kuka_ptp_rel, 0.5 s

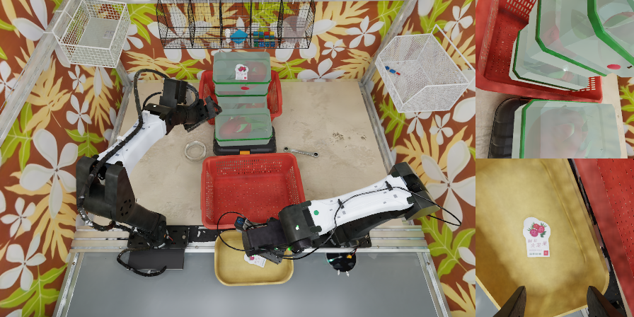R joints 103 79 62 -64 6 36, -42 -49 126, 7 17 -98, 92 -40 -1, 53. L joints -17 84 67 -28 21 -38, 374 132 202, 52 -53 -67, 2 -78 63, 90. Camera -185 27 887, 49 1 -87, 0 -100 -1

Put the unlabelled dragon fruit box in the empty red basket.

R: PTP_REL {A1 -11.35, A2 -6.56, A3 -2.59, A4 -0.59, A5 0.14, A6 -3.70}
R: GRIP(54.4)
L: PTP_REL {A1 -3.12, A2 1.21, A3 1.30, A4 -1.00, A5 -4.93, A6 -0.58}
L: GRIP(90.6)
